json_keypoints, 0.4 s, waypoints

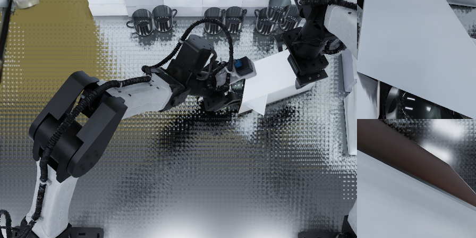R 399 -216 63, -4 7 -100, -94 -35 1, 86. L 359 -92 34, 14 -80 -59, -98 -18 1, 51. Camera -9 16 852, 34 4 -94, 2 -100 -4
{"right": {"points": [403.8, -224.9, 182.6, 448.9, -197.3, 62.4, 349.4, -234.8, 63.5]}, "left": {"points": [341.3, 4.0, 105.1, 323.9, -98.0, 34.7, 393.3, -85.1, 34.2]}}

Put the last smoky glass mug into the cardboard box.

{"right": {"points": [403.9, -224.9, 182.6, 446.5, -198.3, 62.5, 351.9, -233.9, 63.5]}, "left": {"points": [340.5, 3.3, 102.1, 325.0, -98.0, 31.8, 388.8, -86.4, 30.8]}}
